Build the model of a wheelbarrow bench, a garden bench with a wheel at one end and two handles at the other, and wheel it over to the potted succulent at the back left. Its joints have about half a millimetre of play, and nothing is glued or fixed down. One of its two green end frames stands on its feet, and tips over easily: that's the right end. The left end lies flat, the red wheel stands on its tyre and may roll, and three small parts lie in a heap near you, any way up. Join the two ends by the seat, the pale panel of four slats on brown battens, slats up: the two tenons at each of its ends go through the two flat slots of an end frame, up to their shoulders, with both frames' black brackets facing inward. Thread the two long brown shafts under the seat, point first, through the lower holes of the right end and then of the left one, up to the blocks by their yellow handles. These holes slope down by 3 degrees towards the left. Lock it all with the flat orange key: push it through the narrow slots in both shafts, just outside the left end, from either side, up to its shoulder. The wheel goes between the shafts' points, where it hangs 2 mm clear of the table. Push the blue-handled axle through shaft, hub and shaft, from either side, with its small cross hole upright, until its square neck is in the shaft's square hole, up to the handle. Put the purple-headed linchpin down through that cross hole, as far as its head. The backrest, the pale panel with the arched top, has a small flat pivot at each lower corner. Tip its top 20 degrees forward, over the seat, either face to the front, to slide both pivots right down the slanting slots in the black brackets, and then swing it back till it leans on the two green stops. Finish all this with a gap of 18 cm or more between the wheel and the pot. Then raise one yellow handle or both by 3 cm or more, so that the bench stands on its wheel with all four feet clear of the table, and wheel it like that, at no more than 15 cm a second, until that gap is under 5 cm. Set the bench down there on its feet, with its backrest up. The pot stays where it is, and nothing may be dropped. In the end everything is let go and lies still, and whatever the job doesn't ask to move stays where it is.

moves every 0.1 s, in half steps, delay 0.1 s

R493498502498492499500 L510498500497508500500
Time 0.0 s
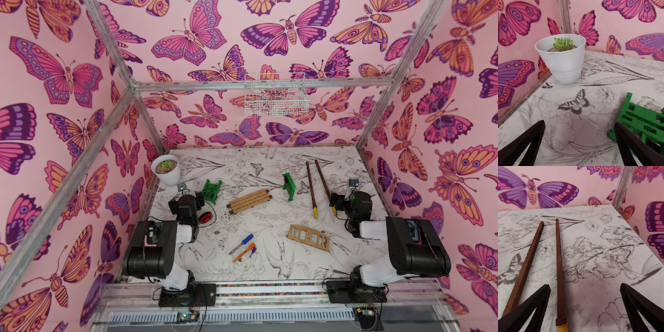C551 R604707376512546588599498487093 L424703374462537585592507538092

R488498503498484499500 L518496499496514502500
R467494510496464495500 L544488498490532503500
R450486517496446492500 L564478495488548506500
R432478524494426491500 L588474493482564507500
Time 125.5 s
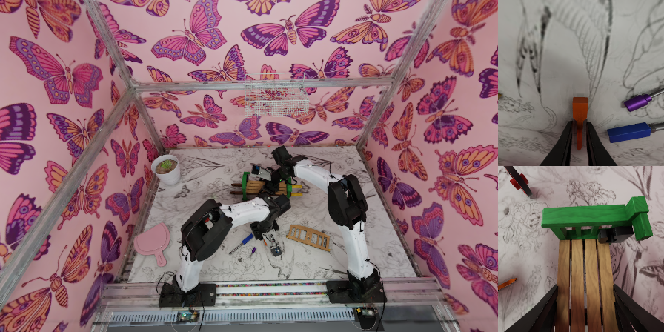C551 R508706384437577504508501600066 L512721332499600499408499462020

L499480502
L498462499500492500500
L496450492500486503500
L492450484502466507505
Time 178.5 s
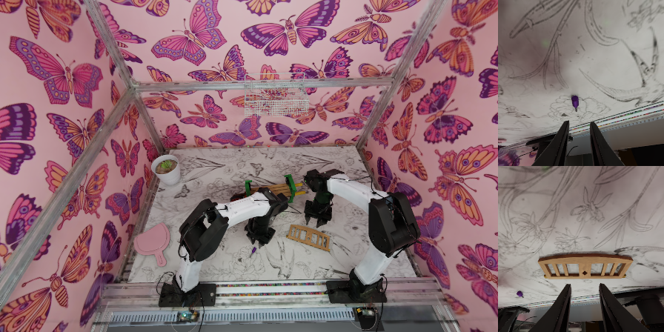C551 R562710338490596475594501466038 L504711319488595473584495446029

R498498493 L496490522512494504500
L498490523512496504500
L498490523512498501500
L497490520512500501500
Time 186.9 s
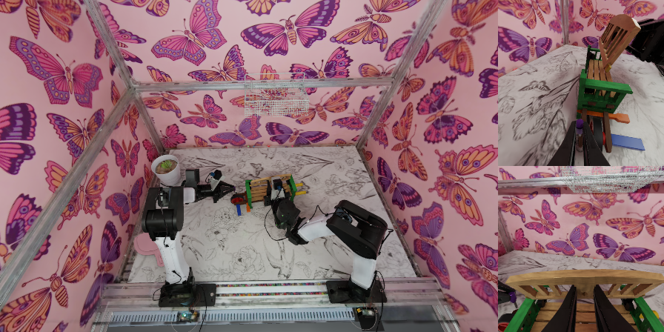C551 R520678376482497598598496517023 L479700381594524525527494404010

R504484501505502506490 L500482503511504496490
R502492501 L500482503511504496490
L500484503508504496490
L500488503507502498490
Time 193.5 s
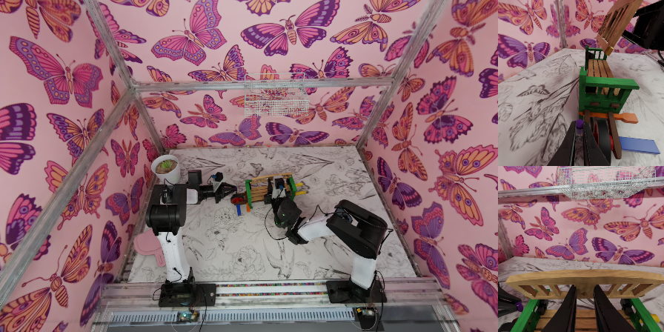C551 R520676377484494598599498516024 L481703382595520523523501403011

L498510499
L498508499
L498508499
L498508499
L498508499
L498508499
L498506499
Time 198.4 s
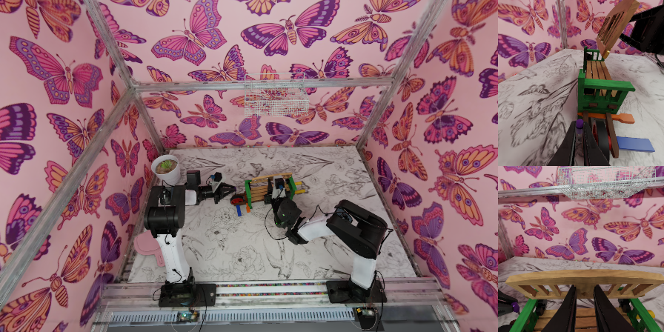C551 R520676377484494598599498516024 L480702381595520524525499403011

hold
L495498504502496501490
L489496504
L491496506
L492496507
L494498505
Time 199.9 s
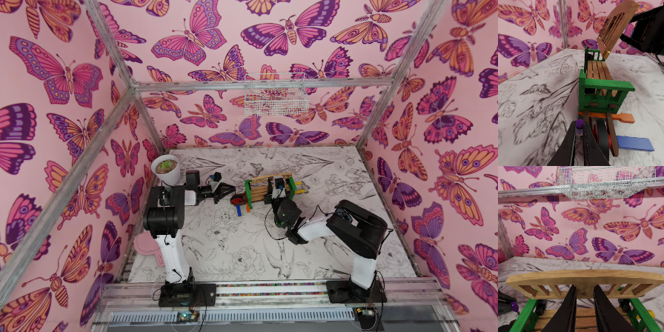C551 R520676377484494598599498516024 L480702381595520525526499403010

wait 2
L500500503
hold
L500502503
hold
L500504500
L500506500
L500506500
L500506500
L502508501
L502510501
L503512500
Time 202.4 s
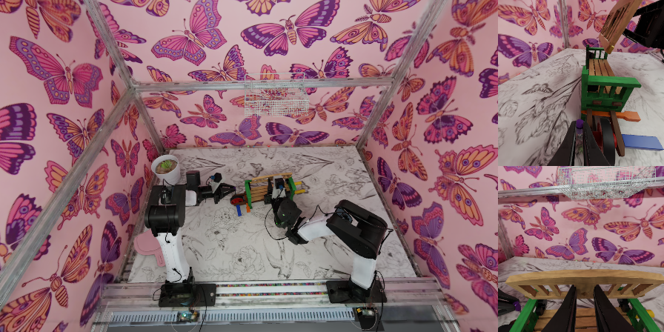C551 R520676377484494598599498516024 L480703382595520526526502403010

L503508492
L502508494
L502510494
L500508493
L501508496
L501508496
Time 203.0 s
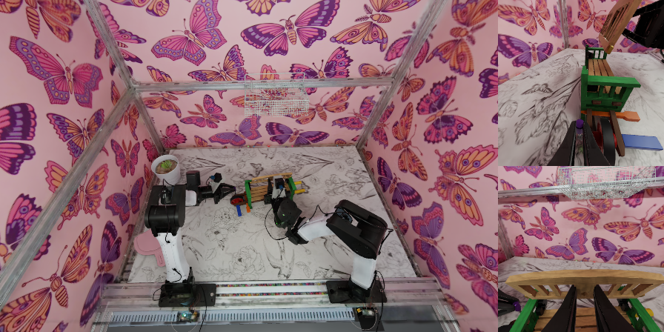C551 R520676377484494598599498516024 L480703382595520526526502403011

L501506496
L500506497
L500506497
L500506497
L500506497
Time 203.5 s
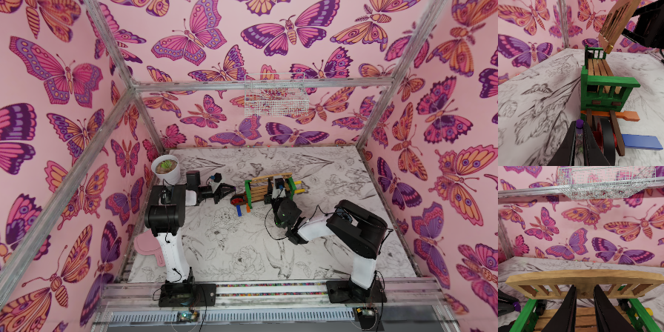C551 R520676377484494598599498516024 L480703382595520525526502403011

L500506497
L500506497
L500506497
L500506500
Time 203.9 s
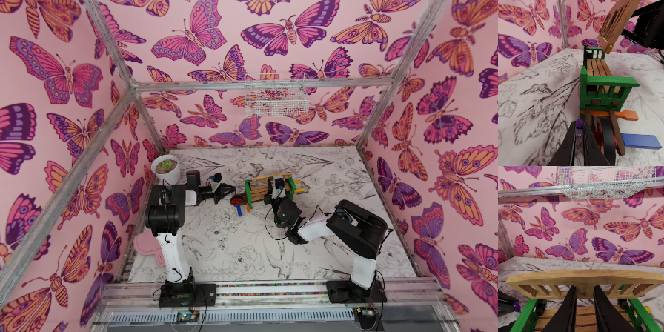C551 R520676377484494598599498516024 L480703382595520525525501403011

L500506500
L500506500
L498506499
L498506499
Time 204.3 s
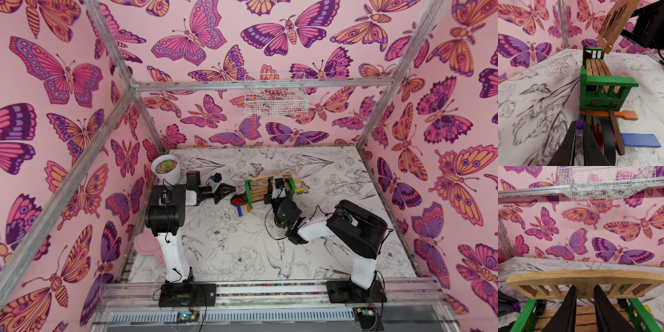C551 R520676377484494598599498516024 L480704381595519524525500403011

L499504502
L499498504
L500480510512498501490
L499474512516500499490
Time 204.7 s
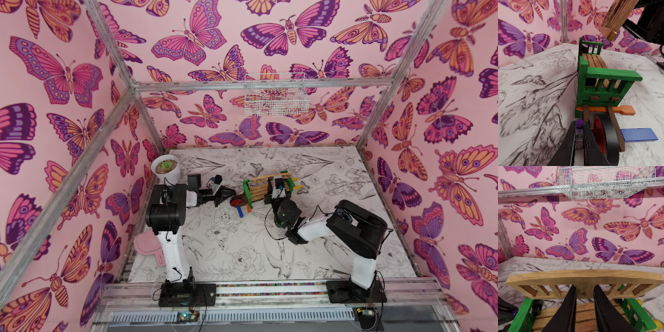C551 R520676377484494598599498516024 L480708380595522524526493404011

L499474512516500499490
L500474510514500501490
L501478508513500500490
L501478506510500500490
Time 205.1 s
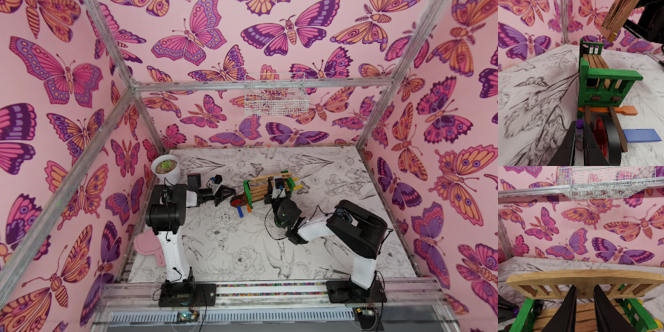C551 R520676377484494598599498516024 L480707381594521525526496404011

L499480504508500499490
L500482503
L500486500
L502490497
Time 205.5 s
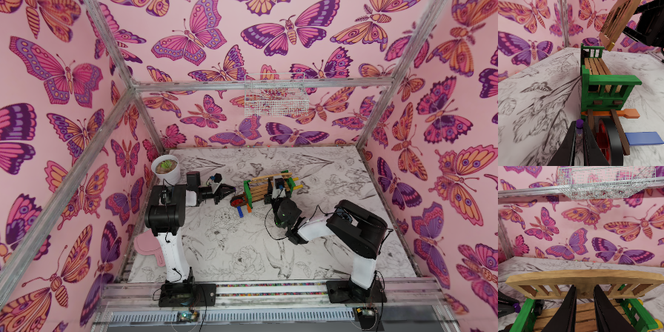C551 R520676377484494598599498516024 L480704382594520526526501404010

L504490495
L504492491
L504496488493498500490
L504500488493498500490
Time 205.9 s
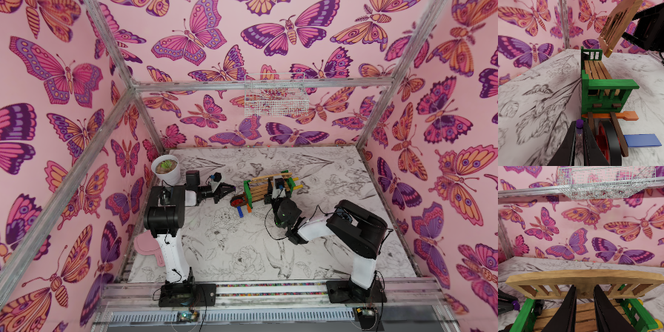C551 R520676377484494598599498516024 L480702381594520526527501404010

L504502491493496500490
L506502495
L505502496
L506500499
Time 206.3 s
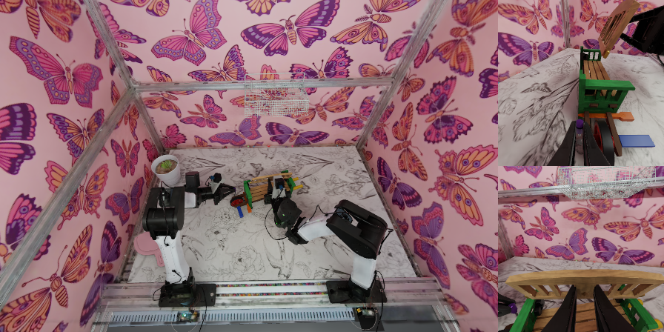C551 R520676377484494598599498516024 L480702380594520527528499404011

hold
L504502498
L504502498
hold
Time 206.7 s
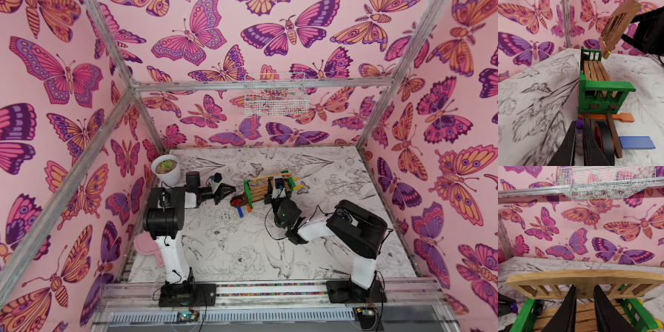C551 R520676377484494598599498516024 L480702380594520528528498404010

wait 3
L498500499
L500500497500498500490
L496500495502494501490
L495498494503492500490
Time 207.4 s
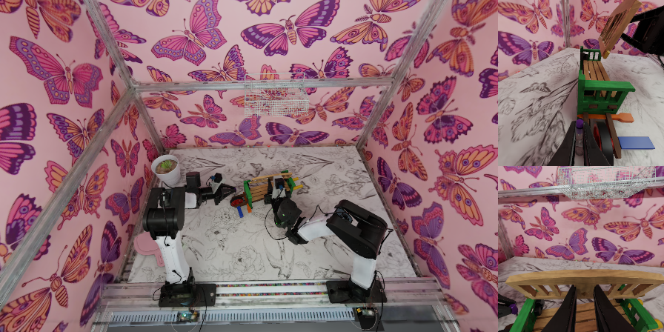C551 R520676377484494598599498516024 L480702379594521528529498404011

L494496495504488501490
L494494498506488499490
L494494501503490500490
L496494502503492500490
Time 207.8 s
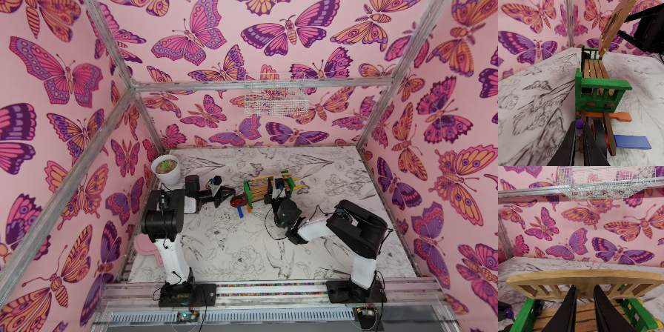C551 R520676377484494598599498516024 L480702377592521533534499406011

L498496506503494500490
L499496504
L498496506
L499498504
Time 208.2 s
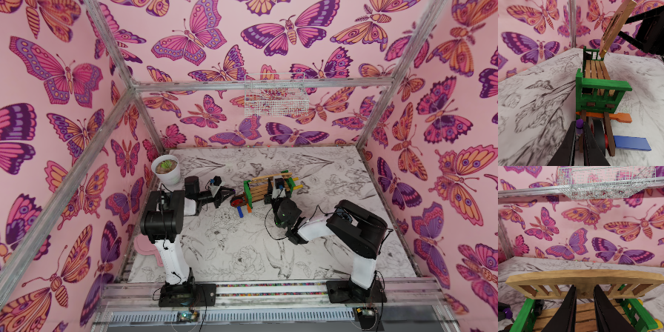C551 R520676377484494598599498516024 L479702378591520535536499407011

hold
hold
hold
hold
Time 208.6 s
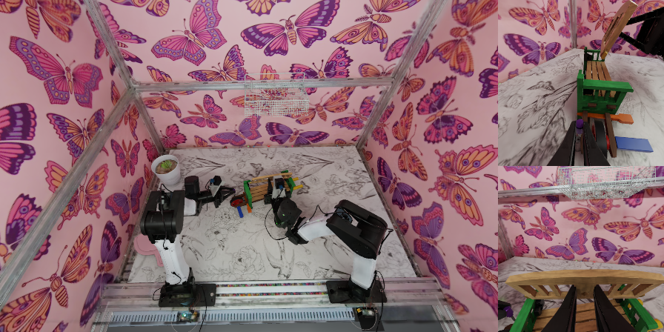C551 R520676377484494598599498516024 L479701378591520536537500407011

hold
L498502503
L496504505502500501490
L495504504
L496502505
L496504505
L496504505
L496504505
L498502503
L498502503
L499502504
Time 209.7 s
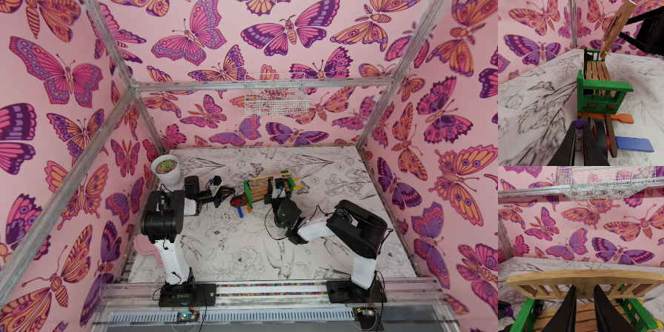C551 R520676377484494598599498516024 L479701378591520536536501407011

L499504502
L500504500
L498506499
L498506499
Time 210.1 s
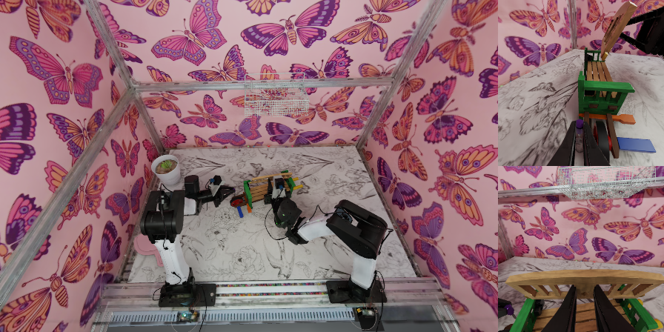C551 R520676377484494598599498516024 L479701379591520536536502407011

L498506499
hold
hold
hold
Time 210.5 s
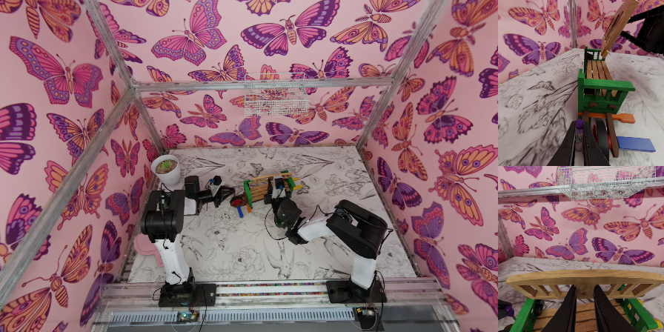C551 R520676377484494598599498516024 L479702379591520536536501407011

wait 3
L500502500498500499490
hold
hold
L500500500
hold
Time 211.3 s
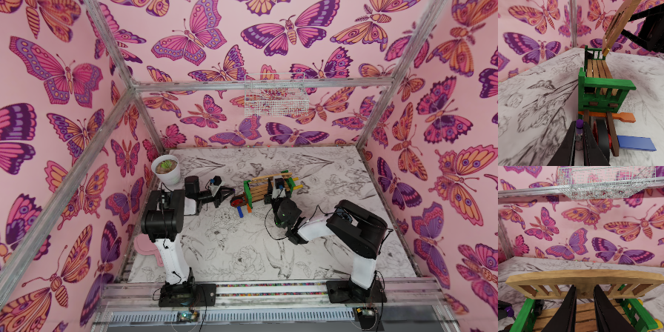C551 R520676377484494598599498516024 L479702379591521536536500407010

L502500501
L502502501
hold
L502504501
L503506500
L503508500
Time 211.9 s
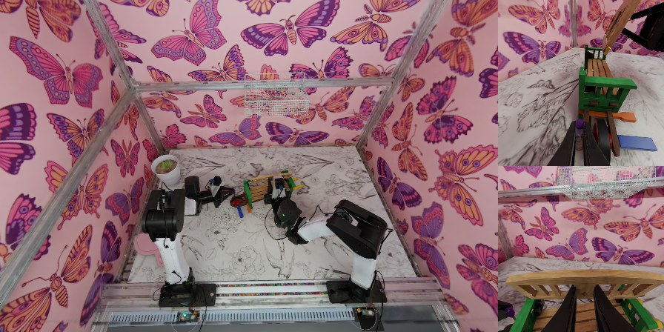C551 R520676377484494598599498516024 L479703379591520536536500407010

L503510500
L503510500
L501510498
L501510498
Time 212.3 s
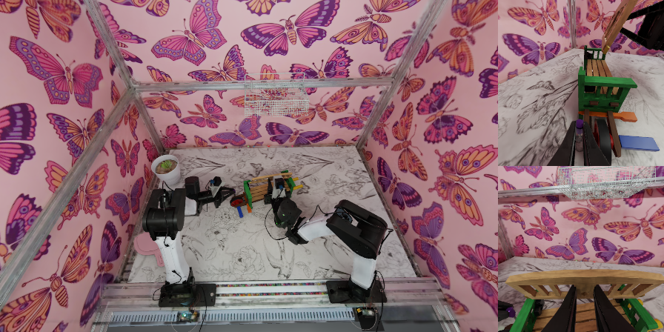C551 R520676377484494598599498516024 L479703379592519535536502407010

L501510498
L501510498
L501510498
L501510498
L501510498
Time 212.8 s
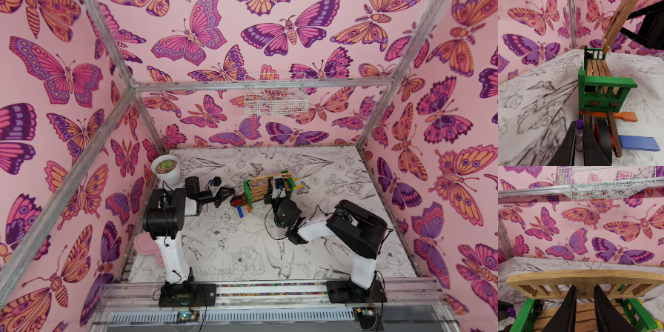C551 R520676377484494598599498516024 L479703379592519535536502407010

L501510498
L501510498
L500508497
L498508499
L498508499
L500508497
L500508497
L500508497
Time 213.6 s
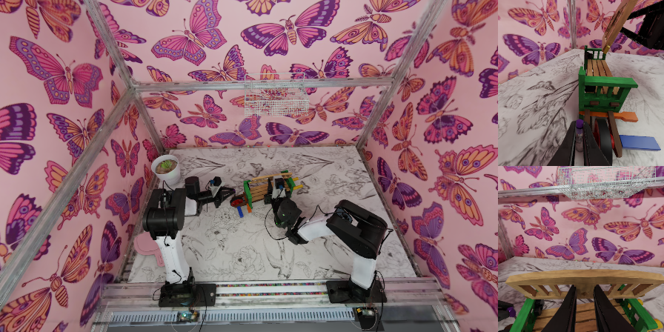C551 R520676377484494598599498516024 L479703379592519535536502407010

L500506497
L500506497
L500506497
L500506497
L500506497
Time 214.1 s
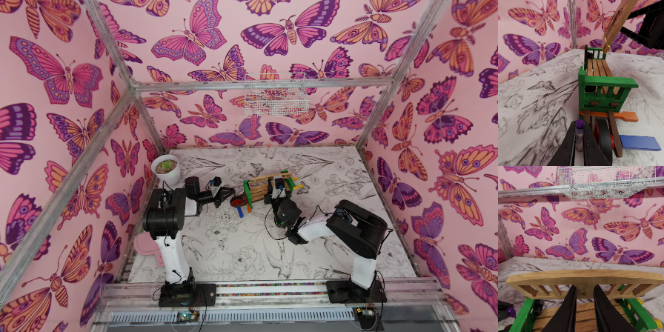C551 R520676377484494598599498516024 L479704379591519536536502407011

L500504497
hold
L502484504507502498490
L502478507511504496490
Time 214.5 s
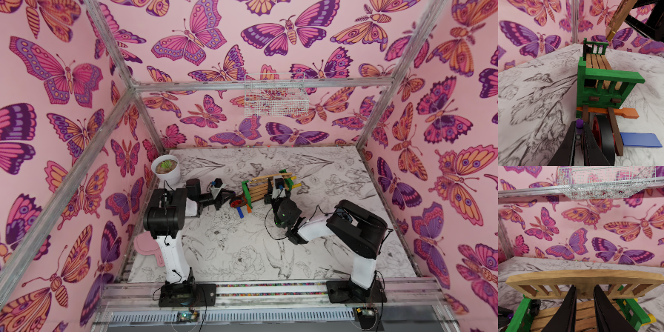C551 R520676377484494598599498516024 L479707378590523536538496408010

L502478507512504497490
L501478506512504497490
L502482504510504497490
L502484504508504499490
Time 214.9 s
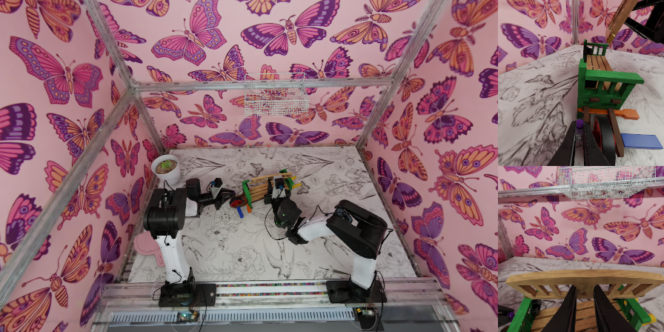C551 R520676377484494598599498516024 L479706378591521536538498407010

L500488503506502499490
L500490503
L499492504
L499494504
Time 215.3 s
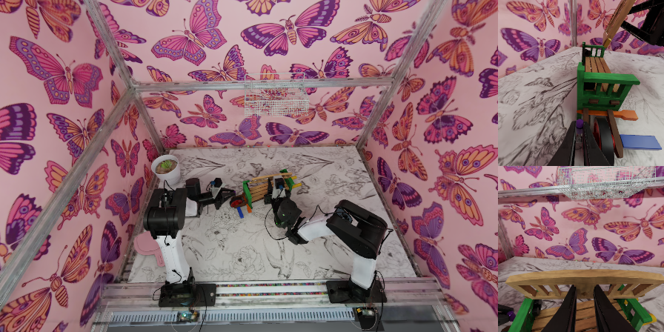C551 R520676377484494598599498516024 L480705378591520536537499407011

L499494504
L499498502
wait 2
L500502500
L500504500
L500506500
L500508500
L500508500
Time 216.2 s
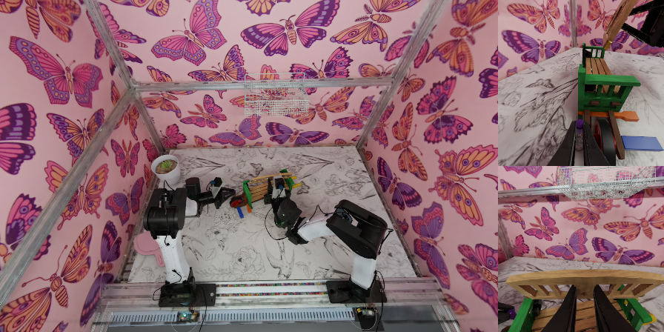C551 R520676377484494598599498516024 L480705379591520536536500407011

L500508500
L501510498
L501510498
L501510498497500500514
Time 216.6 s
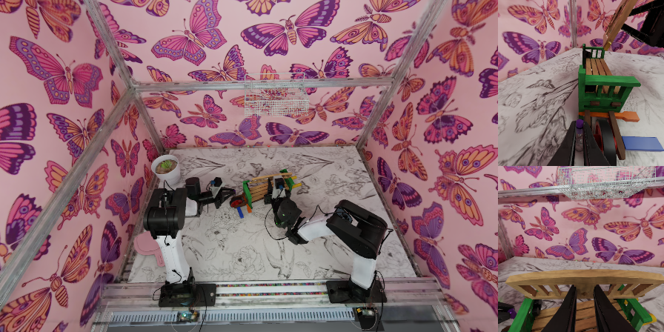C551 R520676377484494598599498516024 L480704379591519536536501407010

L500510497497500500509
L500510497497500500506
L501506498
L501504498
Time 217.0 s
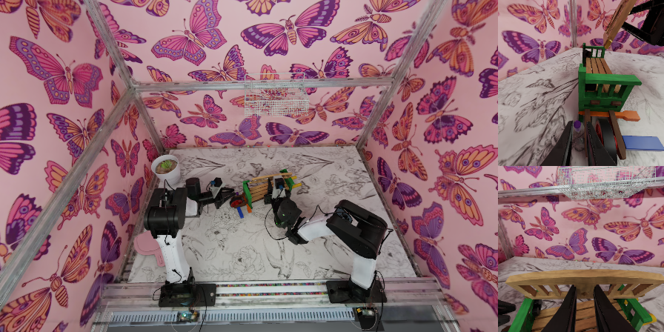C551 R520676377484494598599498516024 L480705379591520536536501407018

hold
hold
R499500502500496500490
R498500503499494502490
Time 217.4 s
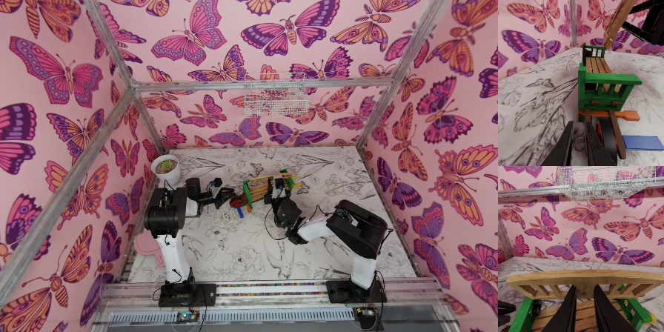C551 R520676377484494598599498516024 L480705379591520536536501407018

R496504509499486502490 L496496499
R494506515499480502490 L493488500
R491510516496474502490 L490470497
R486514515496472502490 L485448496
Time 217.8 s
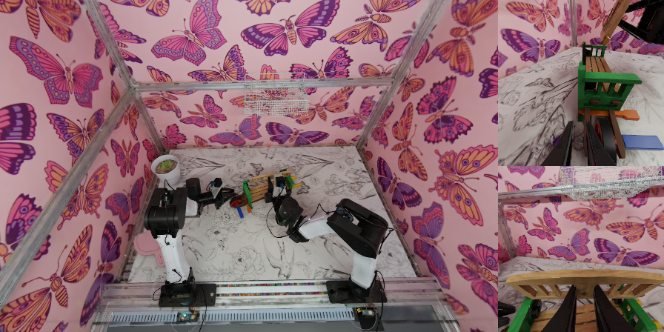C551 R521676380478493597598499522024 L479706378591521535536499407018

R483522510494476501490 L481422496
R484526505496480499490 L479410494506498499500
R484528501494486498490 L485424494
R489530502496490499490 L484440491
